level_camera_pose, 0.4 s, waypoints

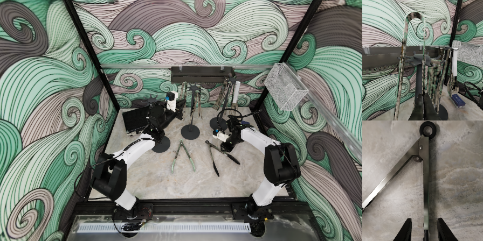R 270 819 466, -19 97 14, 64 2 77, 32. L 15 514 565, 64 -13 76, 76 -8 -65, 2. Camera 887, 0 76 65, 100 0 0
R567705367481597514564502577032 L504628391564487576576492435002

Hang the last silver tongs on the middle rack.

R567705366481597514564502577032 L507630397562488578577490437000
